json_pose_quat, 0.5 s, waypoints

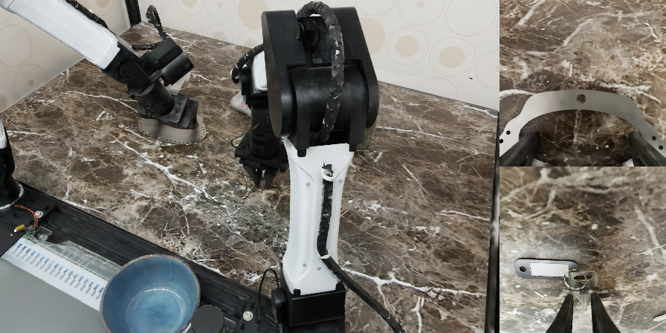R 264 -120 13, 0 0 -100, 5 -100 0, 19. L 352 147 14, 52 5 -85, 9 -100 0, 84. Camera -226 -319 592, 63 30 -71, 44 -90 1
{"right": {"position": [0.264, -0.120, 0.013], "rotation": [0.000, -1.000, -0.023, -0.001], "gripper": 0.019}, "left": {"position": [0.352, 0.147, 0.014], "rotation": [0.013, -0.961, -0.043, -0.272], "gripper": 0.084}}

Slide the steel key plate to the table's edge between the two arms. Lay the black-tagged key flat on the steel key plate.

{"right": {"position": [0.263, -0.119, 0.008], "rotation": [-0.002, -1.000, -0.026, 0.001], "gripper": 0.001}, "left": {"position": [0.274, 0.121, 0.010], "rotation": [0.017, -0.966, -0.037, -0.255]}}
